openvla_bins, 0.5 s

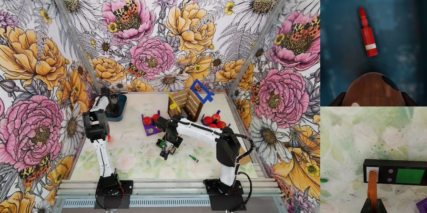R 73 239 826, 3 65 76, -84 -39 37, 8. L -359 37 1050, -4 36 93, 97 22 -5, 63. Camera 879, 1 -64 -77

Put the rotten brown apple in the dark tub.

130 134 134 130 125 130 3 128 128 128 127 128 128 223
